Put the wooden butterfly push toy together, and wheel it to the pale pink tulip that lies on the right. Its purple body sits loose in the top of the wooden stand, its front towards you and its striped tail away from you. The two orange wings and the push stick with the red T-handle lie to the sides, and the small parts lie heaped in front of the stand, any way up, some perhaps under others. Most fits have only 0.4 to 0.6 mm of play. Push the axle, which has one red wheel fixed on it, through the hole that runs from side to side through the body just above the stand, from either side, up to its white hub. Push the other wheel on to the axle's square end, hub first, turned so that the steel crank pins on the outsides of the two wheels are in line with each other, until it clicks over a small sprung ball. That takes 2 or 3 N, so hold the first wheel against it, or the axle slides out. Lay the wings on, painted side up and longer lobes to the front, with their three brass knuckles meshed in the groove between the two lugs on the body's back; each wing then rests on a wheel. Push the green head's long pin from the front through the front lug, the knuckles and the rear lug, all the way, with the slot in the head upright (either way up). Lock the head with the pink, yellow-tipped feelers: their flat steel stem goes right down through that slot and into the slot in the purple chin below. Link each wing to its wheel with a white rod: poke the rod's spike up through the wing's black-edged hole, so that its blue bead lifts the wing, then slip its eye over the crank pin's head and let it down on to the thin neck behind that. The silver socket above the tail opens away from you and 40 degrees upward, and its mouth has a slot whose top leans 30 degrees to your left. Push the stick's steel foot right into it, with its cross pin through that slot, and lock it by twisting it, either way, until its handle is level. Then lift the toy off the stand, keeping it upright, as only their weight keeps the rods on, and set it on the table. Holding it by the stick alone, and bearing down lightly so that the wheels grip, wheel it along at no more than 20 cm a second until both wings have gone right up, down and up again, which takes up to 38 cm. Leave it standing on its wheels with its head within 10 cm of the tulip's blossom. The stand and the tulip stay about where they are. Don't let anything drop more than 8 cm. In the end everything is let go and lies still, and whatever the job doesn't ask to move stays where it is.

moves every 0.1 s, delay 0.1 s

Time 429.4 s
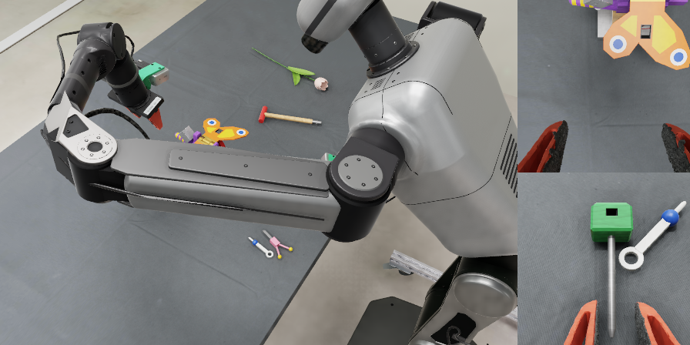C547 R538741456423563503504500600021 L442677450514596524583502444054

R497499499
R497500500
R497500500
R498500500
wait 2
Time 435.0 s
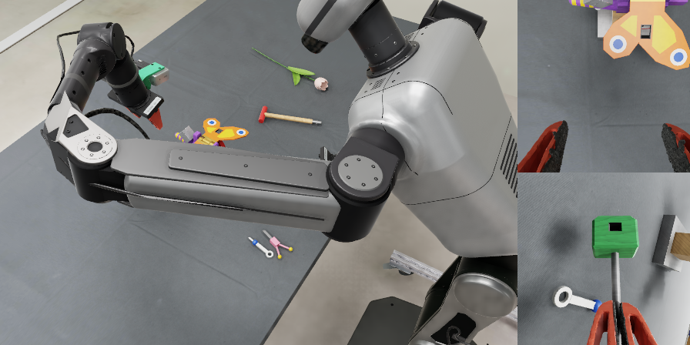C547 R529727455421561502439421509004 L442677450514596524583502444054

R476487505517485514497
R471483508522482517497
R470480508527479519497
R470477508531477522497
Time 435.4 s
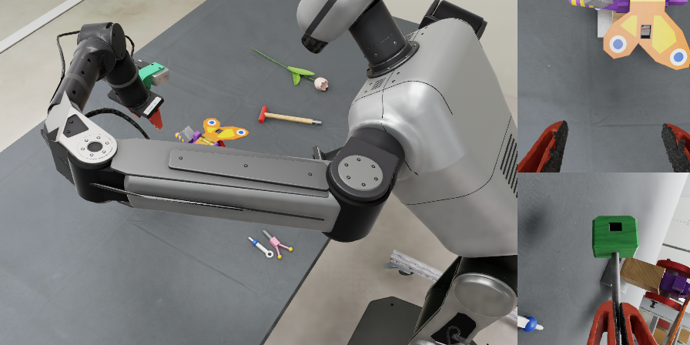C547 R520721454411545494457412478004 L442677450514596524583502444054

R473476506534476523497
R478478505537477524497
R483480503537478524497
R488485502537479523497
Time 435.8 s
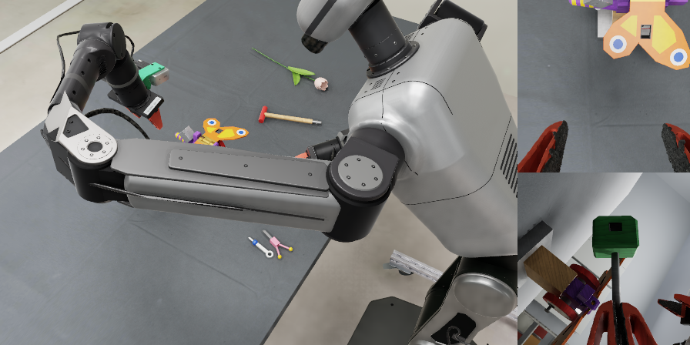C547 R510711453405520477501427432004 L442677450514596524583502444054

R492488502535481521497
R496493503531483519497
R499496503526486516497
R500499505521490512497
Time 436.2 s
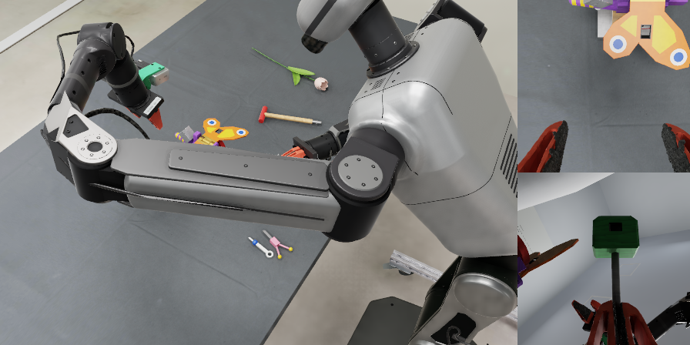C547 R509707450411507455541474413004 L442677450514596524583502444054

R500500505513494507497
R499500505506498503497
R499500504
R499500503
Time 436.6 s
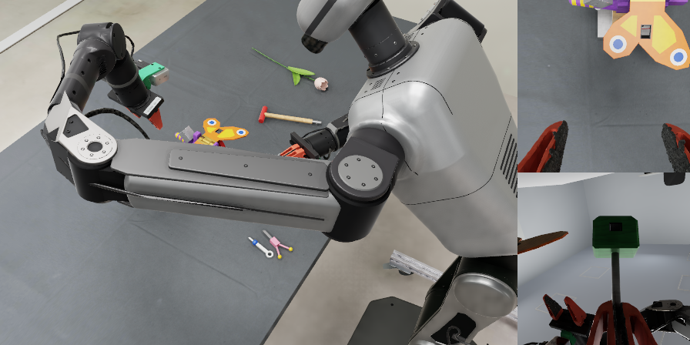C547 R509707451413507451547485413004 L442677450514596524583502444054

R499500502
R499500502
R499500502
hold
hold
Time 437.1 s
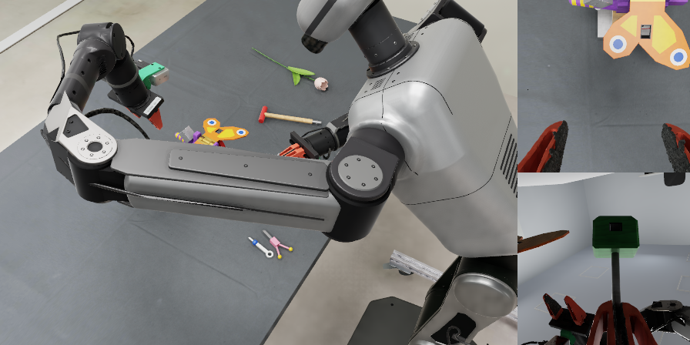C547 R509707451413507452547486413004 L442677450514596524583502444054

L510511500500503498500
L536538501502511492500
L572567498504521484500
L602581490506527477500
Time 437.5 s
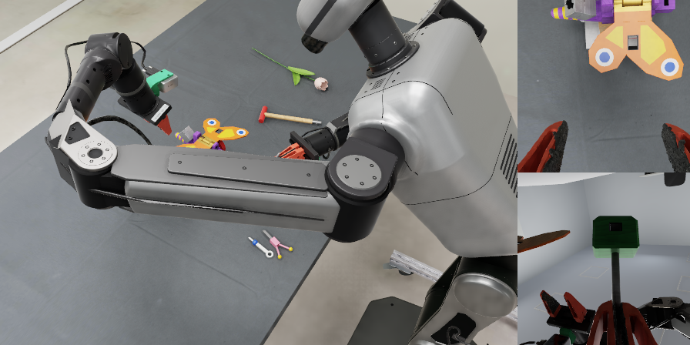C547 R509707451413507452547486413004 L450686451522594525576499435054

L614571482508527474500
L603549479509521476500
L570526483506512483500
L530509491502504492500
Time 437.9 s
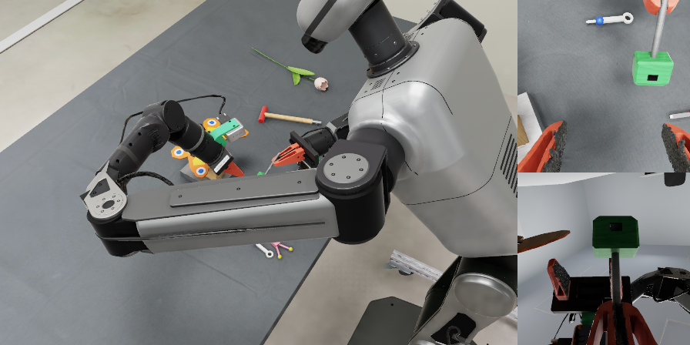C547 R509707451413507452547486413004 L493711445560578521547488412054

L506501498
hold
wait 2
L503501500500499500491
L507503501500499501491
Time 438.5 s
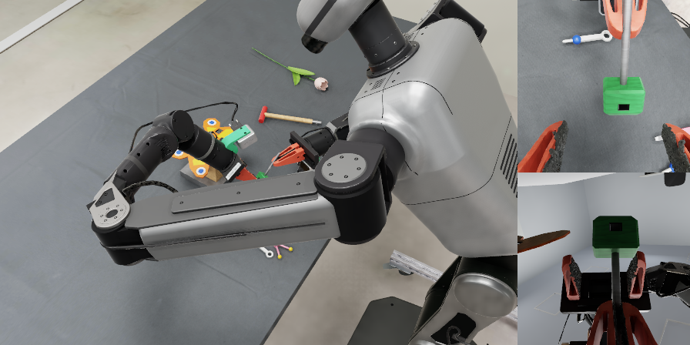C547 R509707451413507452547486413004 L495712445561576521546487412051

L508505501500499501495
L510505500
L509505500499499500500
L507503501
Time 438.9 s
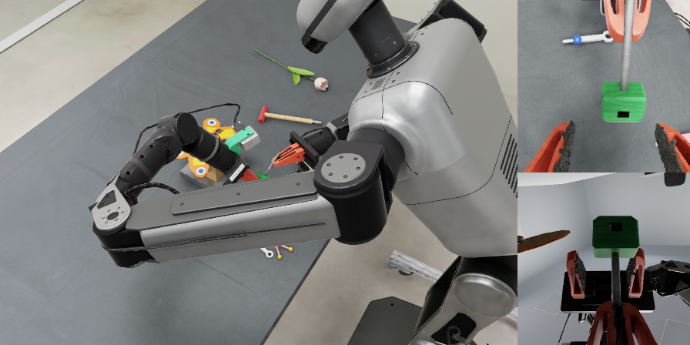C547 R509707451413507452547486413004 L497713445560577522549487414046

L506503501
L506504501
L506505501
L506504501
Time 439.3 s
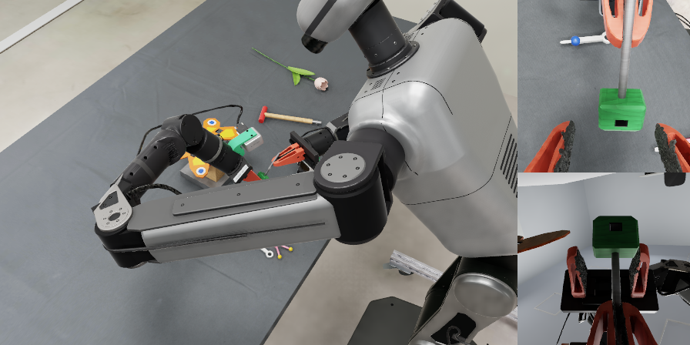C547 R509707451413507452547486413004 L498714445559577522549487414046

L505504501
L505503501
L504503501
L504503501
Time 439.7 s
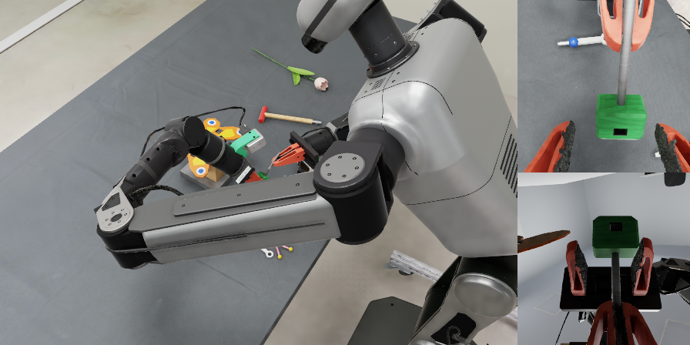C547 R509707451413507452547486413004 L500716445560577522549487414046

L504503501
L504503501
L504502501
L503502501
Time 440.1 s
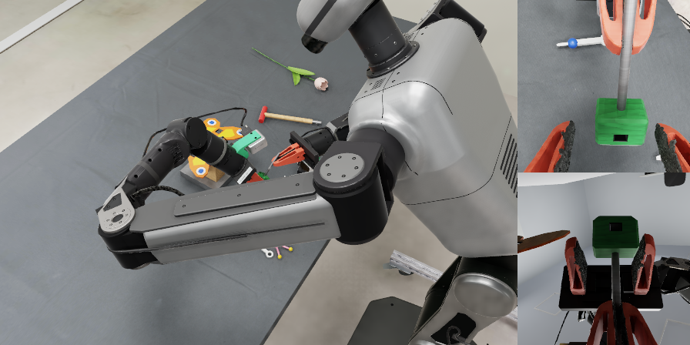C547 R509707451413507452547486413004 L500717446560577522549487414046

L503502501
L503502502
L503503502
L502503502
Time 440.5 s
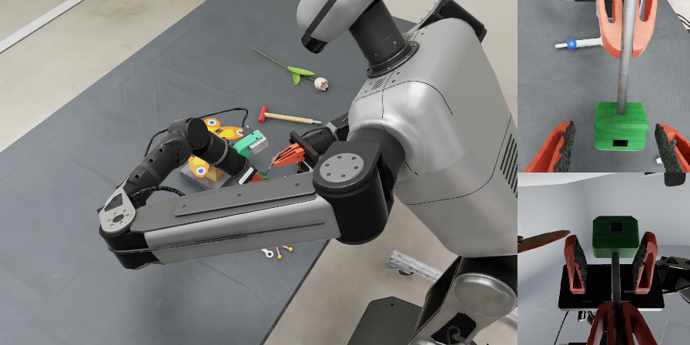C547 R509707451413507452547486413004 L501717446560577522549487414046

L502503501
L502503501
L502503502
L502503502
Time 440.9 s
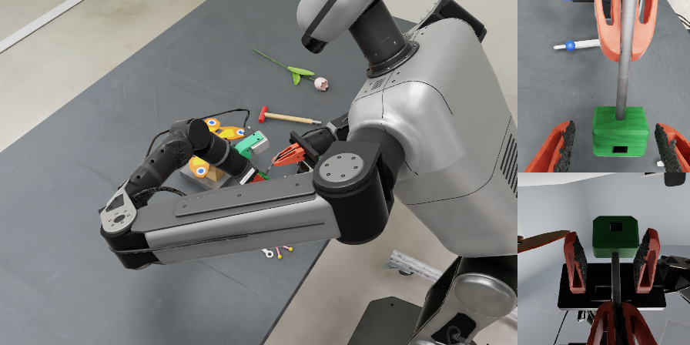C547 R509707451413507452547486413004 L502718446560577521548487413046

L501502501500500500460
L501501501500500500460
L500501501500500500468
L500501501500500501473
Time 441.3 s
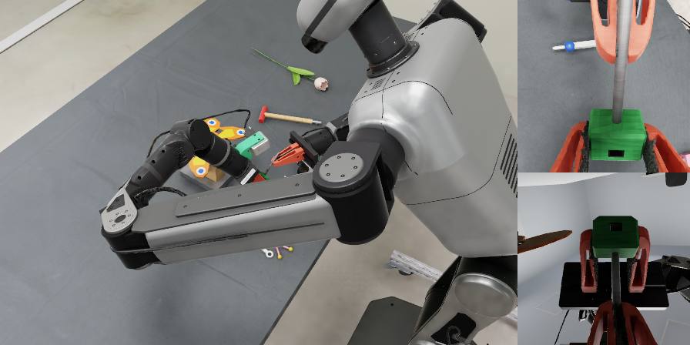C547 R509707452412507452547486413004 L502718446560577521548487413028

L500501501500500501473
L500500501500500500473
hold
hold
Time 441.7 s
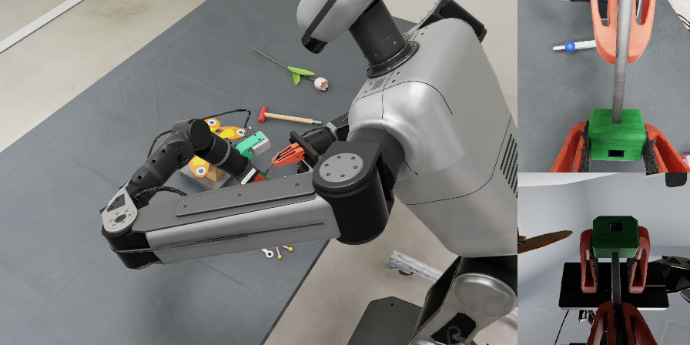C547 R509707452412507452547487413004 L502718446560577521548487413028

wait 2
R501500499499500500514
R500500500499500500514
R500501500500500500510
R499501502
hold
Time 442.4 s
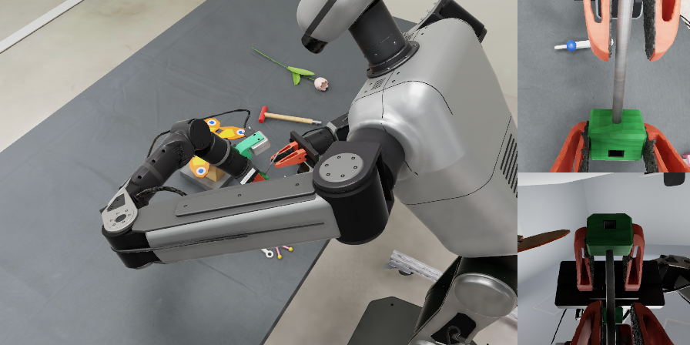C547 R509707451413507451547486413016 L502718447560577521548487413028

hold
R504500503
R507500504
R509500505
R510500505
R510499504
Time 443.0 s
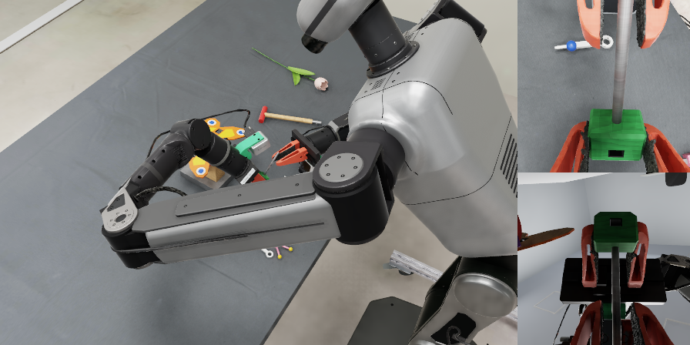C547 R510707453412506452547487413016 L502718447560577521548487413028

R509499504
R509499503
R507500502
R507500502
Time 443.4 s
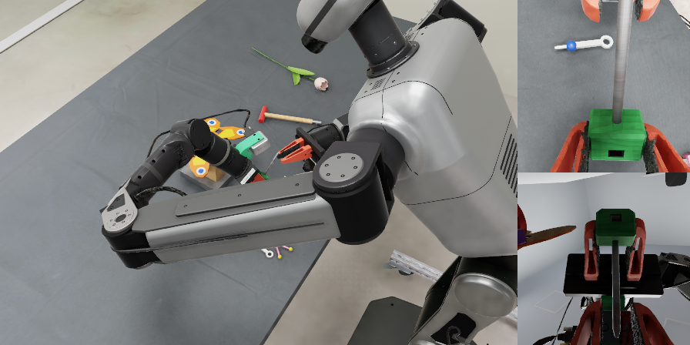C547 R513707455412506452547487413016 L502718447560577521548487413028

R506499502
R506499502
R506499501
R506499501
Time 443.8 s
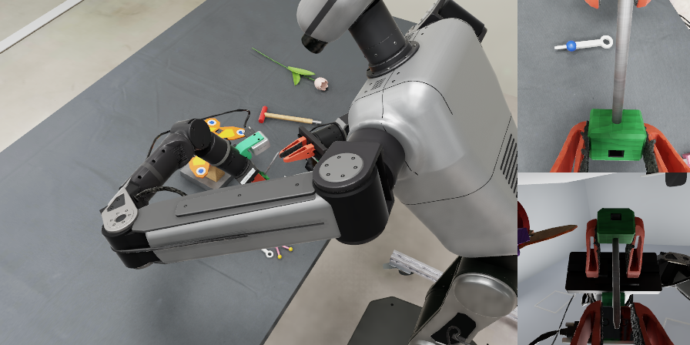C547 R514707456412506452547487412016 L502718447560577521548487413028

R506499501
R505499501
R505499500
R504499500
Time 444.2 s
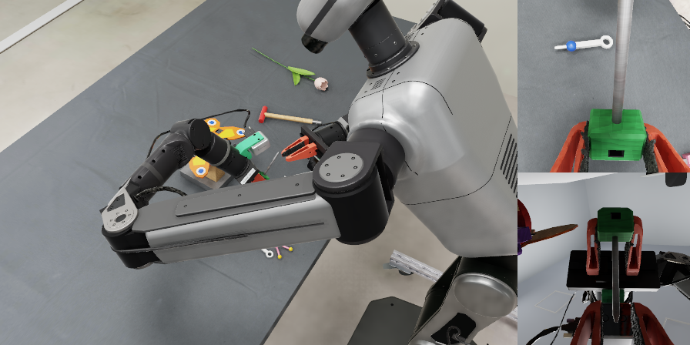C547 R516707456412507452547487412016 L502718447560577521548487413028

R504499500
R504499501
R505499501
R505499500
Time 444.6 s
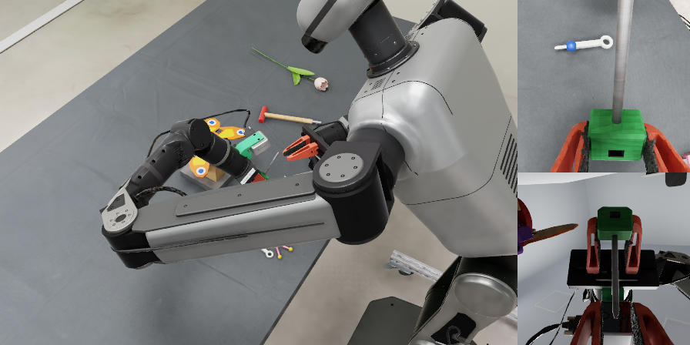C547 R516706457412506452547487412016 L502718447560577521548487414028

R505499500
R504499500
R504499500
R504499500
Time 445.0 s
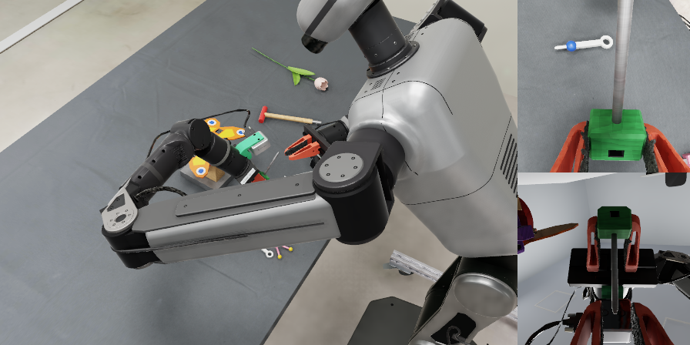C547 R517706457412507452547487412016 L502718447560577521548487414028

R503499500
R502499499
R502499499
R502499499
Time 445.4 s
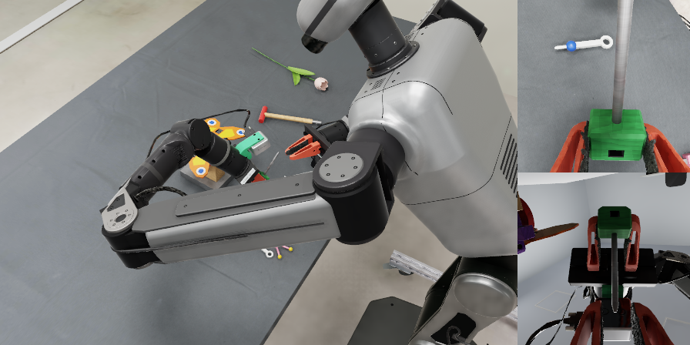C547 R518706457412507452547487413016 L502718447560577521548487414028

R502499499
R501499499
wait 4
R500500503496501497500 L498496498498496501490
R500500507492502495500 L496492497496491501490
R500500511489503492500 L494489496494488502490
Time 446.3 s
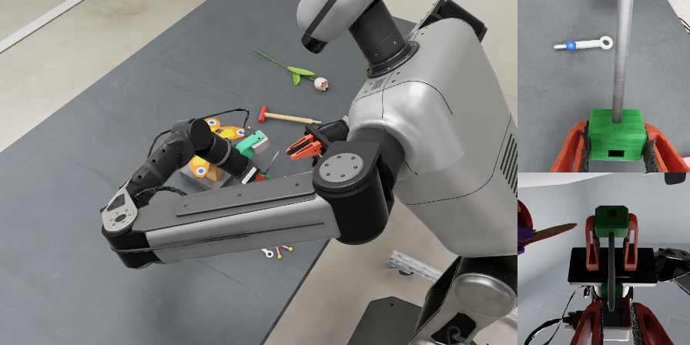C547 R518706458412507452546479413016 L502717446559578522553483417028

R499500513487504491500 L490488496492485502490
R498499514486505490500 L491488497492484503490
R497499513486504490500 L491489497492484503490
R496498513486504490500 L492490497492485503490
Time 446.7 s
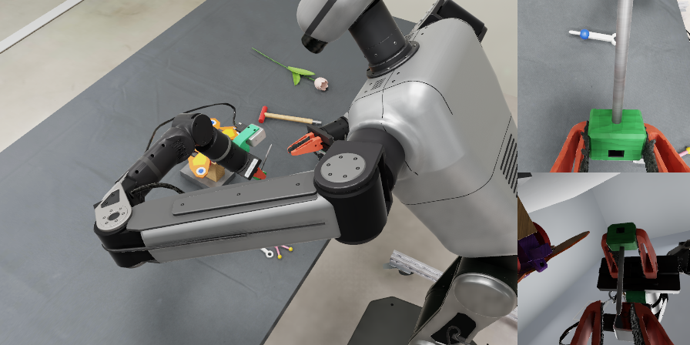C547 R519707461412510454538458417016 L500713445553581525569475432028

R495498513486504490500 L491491497492485503490
R495497513486505490500 L492491498492485503490
R495497513486505491500 L492492498492484502490
R495497512486504491500 L493493499492484503490
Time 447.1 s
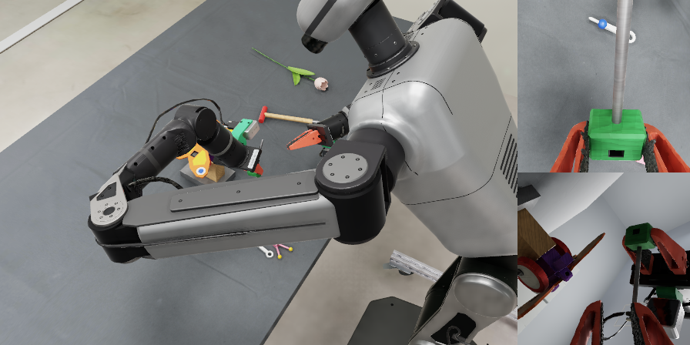C547 R518707465411514457525436427016 L498709445546585526583469454028

R495498512486504490500 L493494499492484503490
R494497512486504490500 L494494500492485503490
R494497511486504491500 L494495501492485503490
R493497511487505491500 L495496502492485502490
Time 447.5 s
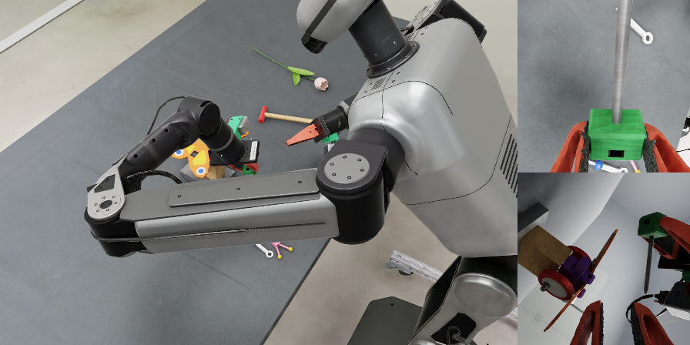C547 R517707469411519458509417445016 L495707444537590525593466484028

R493497510487505490500 L496497502492485502490
R493496510486504490500 L496498503491485503490
R493496510486504491500 L497498504491485503490
R493497510486504491500 L498499505492485502490
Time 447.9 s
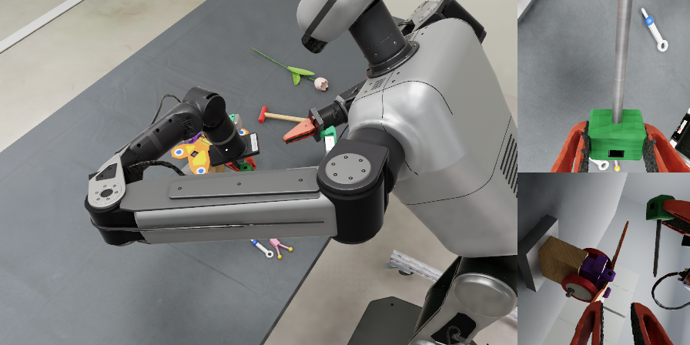C547 R515707471412524458494408461016 L494706444531593521594467507028

R493497508486504491500 L497501505492485502490
R492496508486504491500 L496502505492485503490
R492496508486504491500 L496502506492485503490
R492496507486504491500 L497503507491485503490
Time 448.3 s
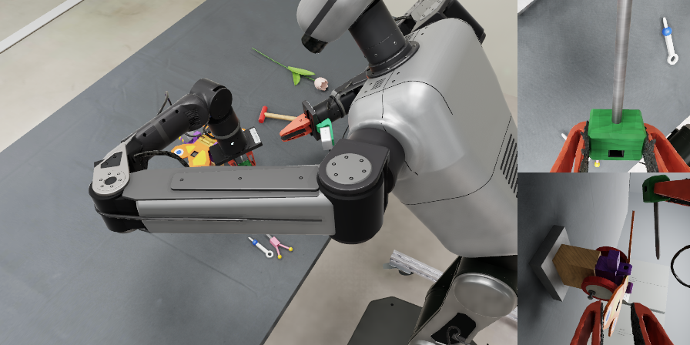C547 R513707474414527458478404482016 L494707445526595515590470533028

R492496507486504491500 L497504507491484502490
R491496507486504491500 L499504508492484502490
R490497507486504491500 L499505507491484502490
R490497507486504491500 L500507507491485502490
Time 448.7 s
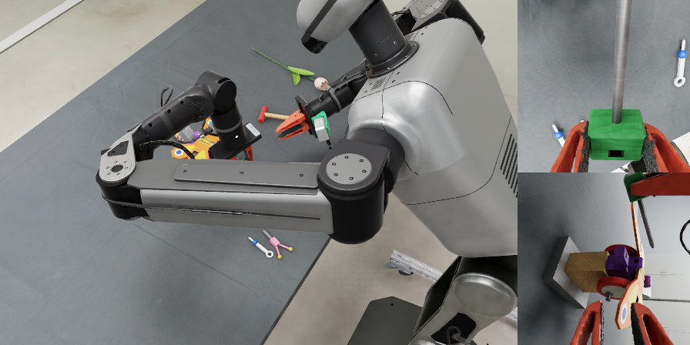C547 R511706475416531455462408508016 L492709448520598508578480559028

R490498507486504490500 L502508507491485501490
R490497507488504491500 L503509507492486501490
R490497506490503493500 L502508507492488501490
R491497505492503495500 L502507505494491501490
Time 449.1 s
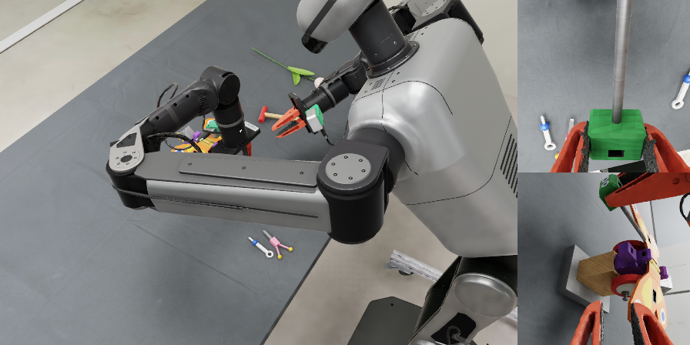C547 R509706476418534453450418527016 L492712451518598500564488576028

R491498505491503494500 L502506505495493501490
R491498504489503493500 L502507504496494500490
R491498504491503494500 L501506504497495500490
R491498504492503494500 L501503501498497500490
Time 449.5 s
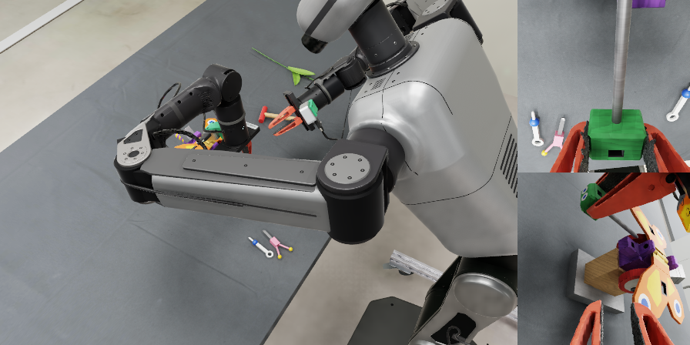C547 R508706477420535452444426539016 L492714452517598497557492582028

R491498502490502494500
R491498502491502495500
R491498503492502495500
R492498502493502495500
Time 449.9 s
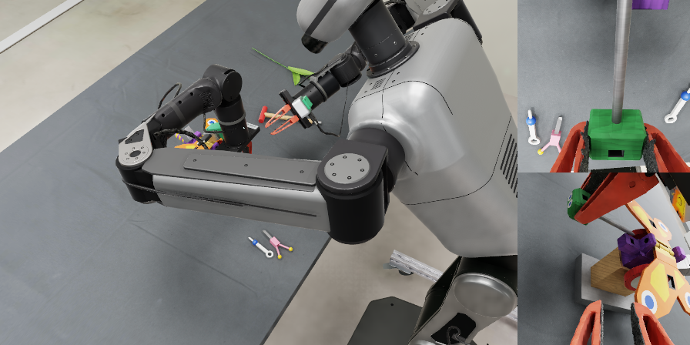C547 R506706478422536449439438550016 L493714453518598496556493583028

R492498502494502496500
R492498501494502496500
R493498501496502498500
R494498501496501498500
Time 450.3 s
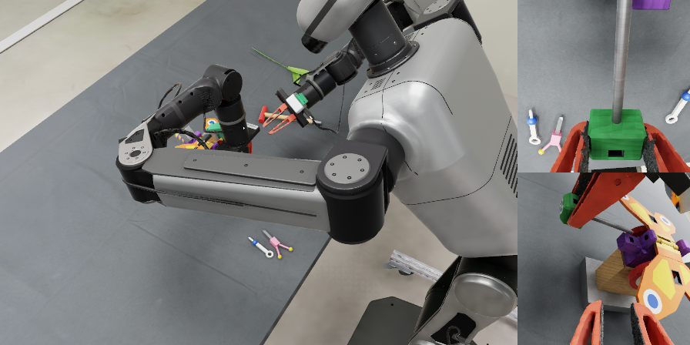C547 R504706478423536448437448558016 L493714453517598496556493583028

R494499501496501498500
R494499502496502497500
R494498501496501497500
R494498501496501497500
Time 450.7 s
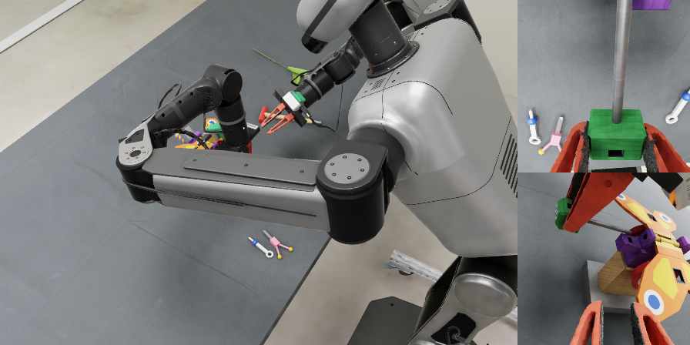C547 R504706478424537447435455561016 L493714453517598496556493583028

R493498501496501498500
R494498501497501499500
R494499501497501499500
R494499500497501498500
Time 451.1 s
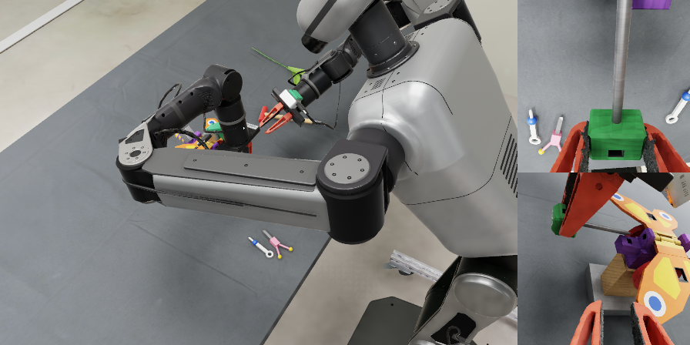C547 R503706478424536446435459564016 L493714453517598496556493583028

R494499500497501498500
R494498500497501498500
R495499501
R495498501
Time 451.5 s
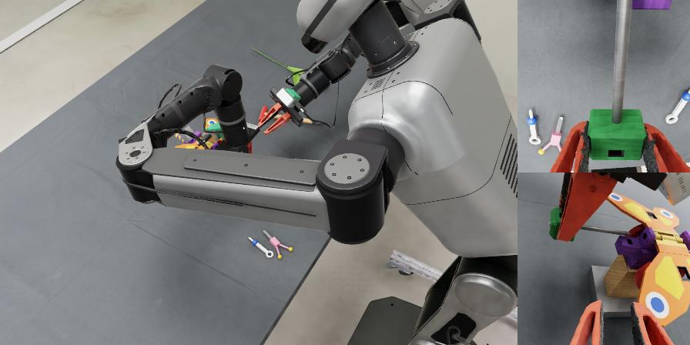C547 R502706477425536445434464567016 L493714453517598496556493583028

R496498501
R497499501
R497499501
R497499501
R497499501
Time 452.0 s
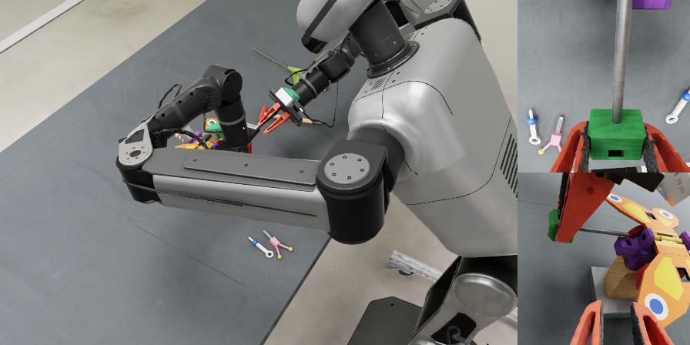C547 R501706477425536445435464567016 L493714453517598496556493583028

R498499501
hold
hold
hold
